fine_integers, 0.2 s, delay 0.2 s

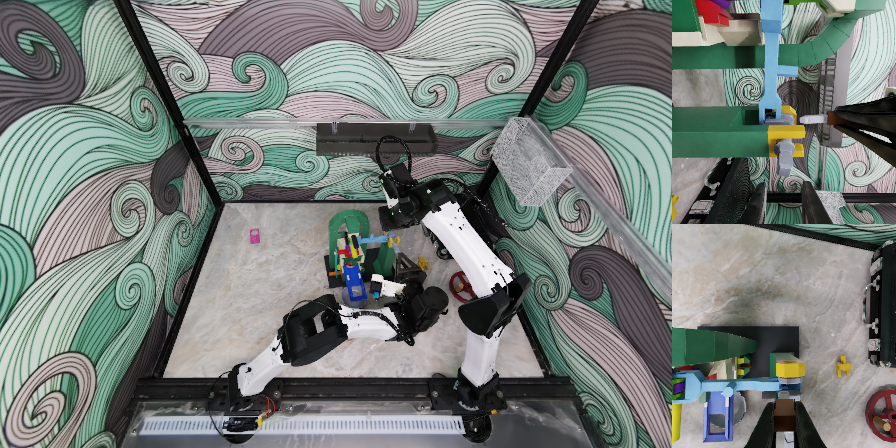R 397 -107 277, 50 4 -87, 17 -98 5, 13. L 310 -134 207, 98 18 0, 0 -1 100, 25. Camera -126 57 887, 64 0 -76, 0 -100 0
39676,-10743,27666,30138,2867,8107,1335,31046,-13428,20702,11309,13346,13514,2475

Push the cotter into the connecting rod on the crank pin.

39663,-10791,27476,30131,2871,8027,0,32880,-13041,20663,13070,12413,15034,2575
